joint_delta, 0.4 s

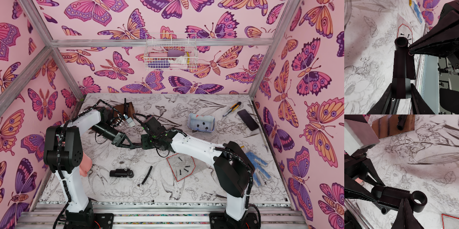R joints 51 106 81 -25 1 34, 320 74 133, 41 48 -77, 35 -87 -35, 0. L joints -4 117 86 -80 54 55, 307 149 116, -27 -79 -54, -61 -29 74, 30. Camera -116 -51 884, 62 0 -78, 0 -100 -1

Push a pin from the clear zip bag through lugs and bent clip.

R475518564457481479500 L498499467501503478470
